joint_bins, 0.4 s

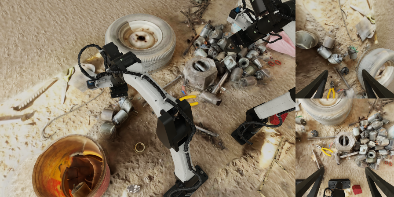R joints -14 77 99 -85 -5 -11, 271 -260 331, 47 -3 -88, -3 -100 2, 94. L joints 0 114 115 -66 -5 -69, 474 221 217, 42 9 -90, 86 -36 36, 78. Camera 5 407 895, 42 -33 -85, -62 -79 0

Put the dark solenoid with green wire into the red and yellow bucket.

128 128 128 128 128 128 255 109 154 142 138 117 72 213
